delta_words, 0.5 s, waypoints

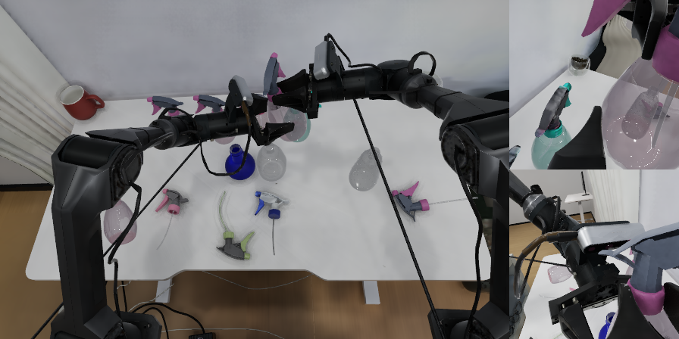R 1 531 459, -98 19 9, 12 13 98, 30. L 6 598 452, 94 21 26, 30 -19 -93, 75. Camera 850, -8 88 47, 100 10 0

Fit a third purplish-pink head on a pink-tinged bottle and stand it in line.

R down 6 near 1 tipaway 4 ccw 2 tipright 6 close 30 L down 2 near 1 tipaway 0 close 40
